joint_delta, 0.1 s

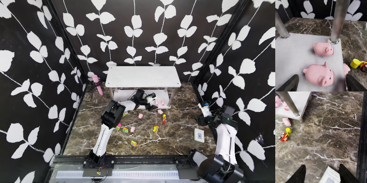R joints -34 61 51 -53 -30 -43, 251 -372 180, 62 18 -77, 27 -96 -1, 58. L joints -33 133 87 14 43 23, 428 -101 77, 16 -91 -39, -98 -18 1, 80. Camera -110 60 906, 63 -1 -78, 0 -100 1

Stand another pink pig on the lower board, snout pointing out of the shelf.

R500500500500500500501 L526406442381512569501
